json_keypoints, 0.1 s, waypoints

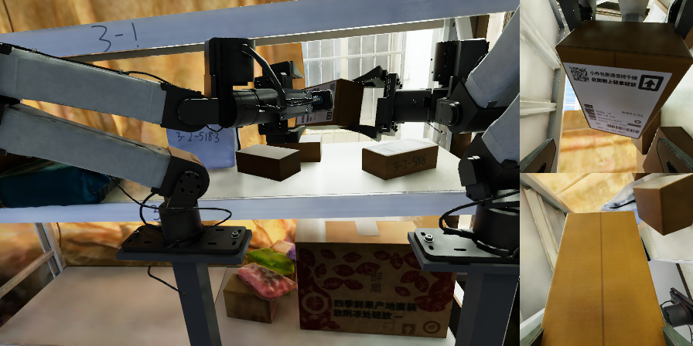R 209 -45 178, 36 93 -1, -34 12 -93, 78. L 200 45 191, 84 -53 -11, -15 -3 -99, 92. Camera -414 5 278, 92 20 -34, 17 -98 -9
{"right": {"points": [165.7, -157.0, 178.3, 225.4, -51.1, 223.5, 192.0, -38.8, 131.7]}, "left": {"points": [98.5, 108.3, 204.0, 191.3, 43.0, 135.7, 207.8, 46.9, 246.6]}}

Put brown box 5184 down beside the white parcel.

{"right": {"points": [169.9, -157.7, 185.2, 230.2, -53.0, 229.8, 201.0, -40.4, 141.9]}, "left": {"points": [98.9, 107.9, 208.2, 192.6, 42.1, 141.7, 208.2, 47.8, 252.7]}}
